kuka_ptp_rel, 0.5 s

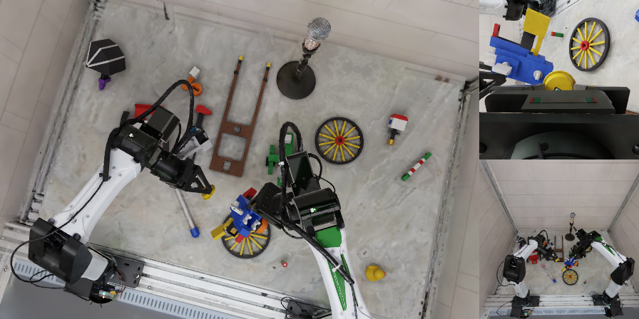R joints 30 101 101 -82 -32 47, 253 -53 228, -18 50 -84, 29 85 44, 32. L joints -15 102 82 -72 56 -7, 268 84 191, -26 -79 -55, 1 57 -82, 35. Camera 236 -15 1139, 13 3 -99, 24 -97 0

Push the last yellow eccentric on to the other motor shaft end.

R: GRIP(19.2)
L: PTP_REL {A1 -3.55, A2 -0.57, A3 -2.94, A4 8.25, A5 1.12, A6 -9.00}
L: GRIP(22.6)
